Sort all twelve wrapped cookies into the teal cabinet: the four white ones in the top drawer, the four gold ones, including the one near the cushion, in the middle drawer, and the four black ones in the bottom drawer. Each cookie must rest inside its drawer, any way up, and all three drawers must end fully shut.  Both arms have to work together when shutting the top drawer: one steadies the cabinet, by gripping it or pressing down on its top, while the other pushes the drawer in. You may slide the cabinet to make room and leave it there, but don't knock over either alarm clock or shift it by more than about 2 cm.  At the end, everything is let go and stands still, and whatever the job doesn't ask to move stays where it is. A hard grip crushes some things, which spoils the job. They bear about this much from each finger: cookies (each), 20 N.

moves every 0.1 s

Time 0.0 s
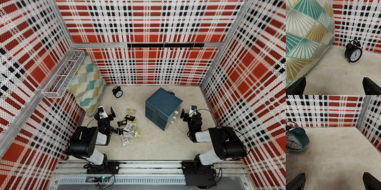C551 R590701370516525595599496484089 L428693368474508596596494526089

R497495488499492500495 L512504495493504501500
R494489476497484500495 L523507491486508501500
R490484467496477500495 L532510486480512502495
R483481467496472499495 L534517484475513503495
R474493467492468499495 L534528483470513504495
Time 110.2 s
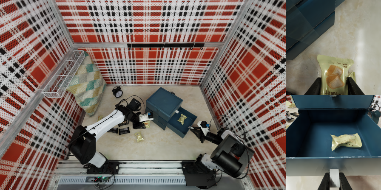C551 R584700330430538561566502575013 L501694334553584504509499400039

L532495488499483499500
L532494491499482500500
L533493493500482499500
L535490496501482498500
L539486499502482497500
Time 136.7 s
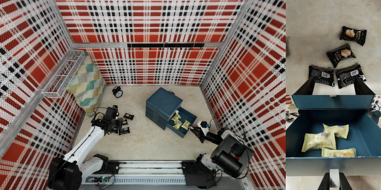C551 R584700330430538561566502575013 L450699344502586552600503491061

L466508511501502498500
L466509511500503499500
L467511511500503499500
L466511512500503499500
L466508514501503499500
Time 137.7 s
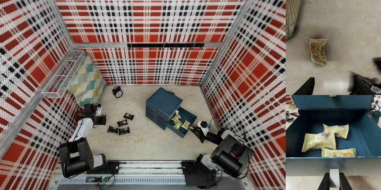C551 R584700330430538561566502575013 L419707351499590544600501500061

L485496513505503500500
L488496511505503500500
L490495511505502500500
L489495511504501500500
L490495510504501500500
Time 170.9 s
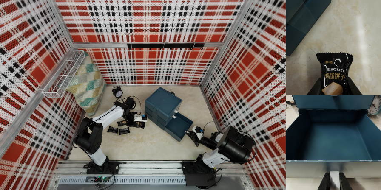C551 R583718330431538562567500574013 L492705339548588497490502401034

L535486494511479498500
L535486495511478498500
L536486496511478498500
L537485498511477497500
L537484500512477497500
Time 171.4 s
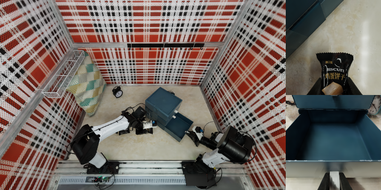C551 R583718330431538562567500574013 L506705328546589508505507400034

L538483501512476496500
L540481502512476495500
L541481504512476495500
L543481506512476494500
L547480509512476494500
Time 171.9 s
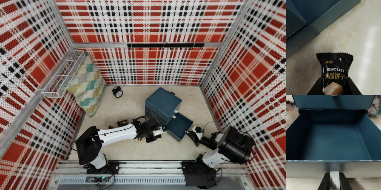C551 R583718330431538562567500574013 L519705320541589520520513403034

L548478509512476493500
L550477511513476492500
L549478512513475492500
L547480512512476493500
L545481521511475494500
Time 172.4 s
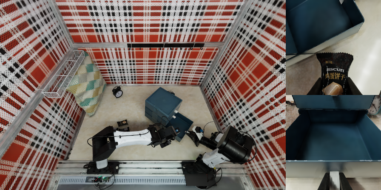C551 R583718330431538562567500574013 L540703315537586536540520411034

L542483529511475494500
L539484534511476495500
L533486540511477495500
L530487543511478496500
L527487546511479496500
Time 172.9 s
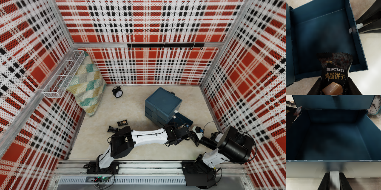C551 R583718330431538562567500574013 L555703322531583547557523421034

L525490548511480497500
L522494550511479497500
L520496550511480498500
L514506546510484498500
L508513542509489499500
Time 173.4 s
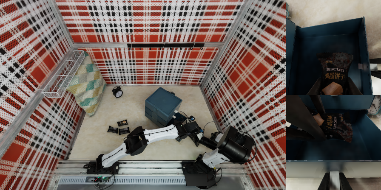C551 R583718330431538562567500574013 L569708337523579557571526435034

L503517538509492499500
L505508533509494497500
L508502530510496495500
L511496528510497494500
L511496526510497494500
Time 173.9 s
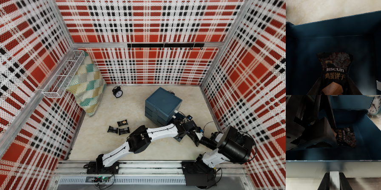C551 R583718330431538562567500574013 L569716343520579558573528437034

L508499524509497496500
L507499523508496496500
L507495522508496496500
L508492522509496495500
L508491522509497495500
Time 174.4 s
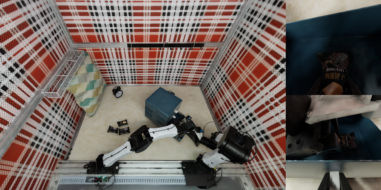C551 R583718330431538562567500574013 L570722345520579558572528437034

L507491522508497495500
L506493522508497496500
L505492520508496496523
L506489518507496496523
L504491516507497497514
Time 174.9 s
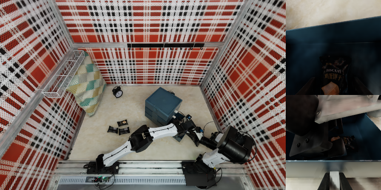C551 R583718330431538562567500574013 L571722348522577560573528438056

L503492514506497498500
L501492513506497498500
L501492513506497498500
L501493513506497498500
L501493511505497498500
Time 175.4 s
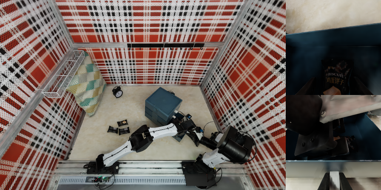C551 R583718330431538562567500574013 L571722350521575562574529439056

L502494507504498498500
L502494503
L502496500
L501497499
L500499498
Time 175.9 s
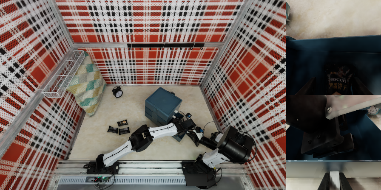C551 R583718330431538562567500574013 L572720352522573565576530442056

L500499498
L500499498
L500499498
L500499498
L500499498
L500499498
L500499498
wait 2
L497482493498500501500
L494465487
L490450475498499501500
L488436466498499499500
L484439460498500497500
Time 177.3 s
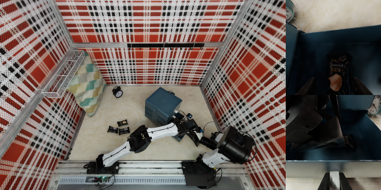C551 R583718330431538562567500574013 L569711345519576563574531440056

L477452460498501497500
L470473464497502499500
L470487467497503500500
L473492469497503498500
L475491468496504496500
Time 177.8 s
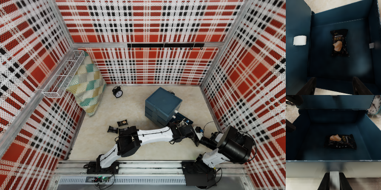C551 R583718330431538562567500574013 L555704330519579559569532435056

L475487470496505494500
L475485470496506493500
L474486473496506493500
L470489482496507493500
L467493490496508494500
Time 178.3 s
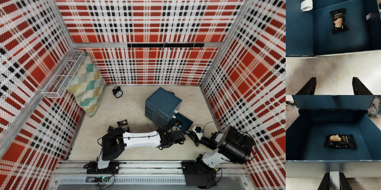C551 R583718330431538562567500574013 L541701320525581553565527429056

L466496495496508495500
L467496503496508495500
L466496509496508495500
L466498511496508496500
L466498511496509496500
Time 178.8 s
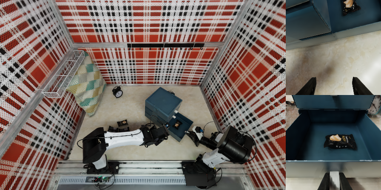C551 R583718330431538562567500574013 L523702322529583547560522423056

L467499510496510496500
L467500509496510496500
L466500509496511496500
L467500509497511496500
L467500509497511497500
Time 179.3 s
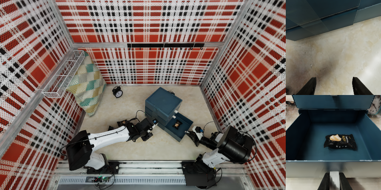C551 R583718330431538562567500574013 L507703327533585541556518419056

L467501509497512497505
L467501509496513497505
L466503509496513497500
L467503508495513497500
L466505506495514498500
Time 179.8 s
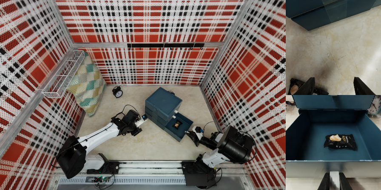C551 R583718330431538562567500574013 L489703336537586535550513415061

L467505505495514498500
L466505504495515498500
L467505504494515497500
L468505505494515497500
L470504507494515497500
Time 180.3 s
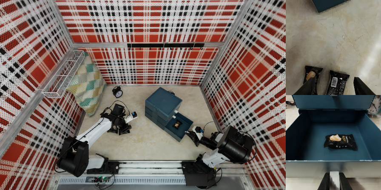C551 R583718330431538562567500574013 L472706342539588527543508410061

L471501511495515496500
L473499512496515495500
L484498506497513495500
L489498502497512495500
L491498501497510495500
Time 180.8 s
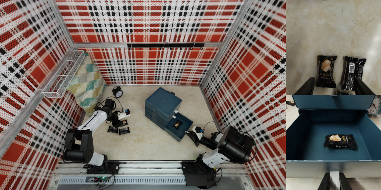C551 R583718330431538562567500574013 L460707348541589520533506406061

L489498504497508495500
L488499504497506495500
L493498502497506495500
L496497501497506495500
L498497500497505495500
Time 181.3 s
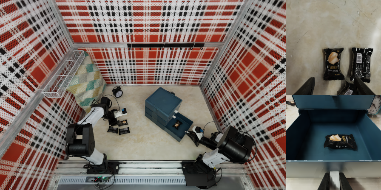C551 R583718330431538562567500574013 L454708351542589517528505404061

L498497500497504495500
L499498499497503494500
L499498500497502494500
L499498500497502494500
L502497500497502495500
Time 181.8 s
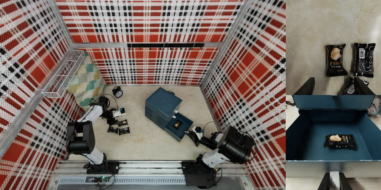C551 R583718330431538562567500574013 L451708352542589515526504404061

L504496499497502495500
L505497498497501495500
L505497497497501495500
L506498497497500494500
L506498497497500494500
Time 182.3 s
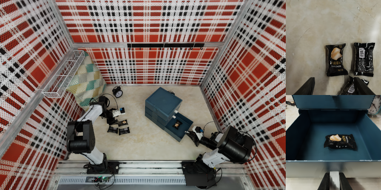C551 R583718330431538562567500574013 L451708352544589514525503403061

L505498498497500495500
L503498499498500497500
L502498500
hold
hold
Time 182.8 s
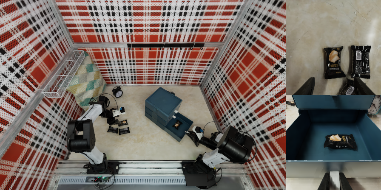C551 R583718330431538562567500574013 L452707351547588512525500403061

hold
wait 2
L506513503501497500500
L513526506501495500500
L517535507500493500500
L514536505499494501500
